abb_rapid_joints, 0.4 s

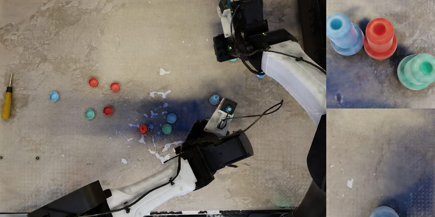R joints 15 122 87 -27 0 1, 488 -171 36, 43 11 -90, 25 -97 0, 18. L joints -67 123 79 -15 -24 -33, 262 -129 18, 55 -28 -79, -46 -89 -1, 25. Camera 155 11 752, 21 -1 -98, -2 -100 1
T_ROB_R: MoveAbsJ [14.8,121.5,87.0,-27.5,-0.2,0.5], vmax, fine, tool0;
T_ROB_R: g_MoveTo 17.9;
T_ROB_L: MoveAbsJ [-67.1,123.1,79.5,-14.9,-24.0,-32.5], vmax, fine, tool0;
T_ROB_L: g_MoveTo 24.9;

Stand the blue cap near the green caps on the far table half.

T_ROB_R: MoveAbsJ [14.7,121.3,87.2,-28.6,-0.5,0.6], vmax, fine, tool0;
T_ROB_R: g_MoveTo 27.7;
T_ROB_L: g_MoveTo 16.6;
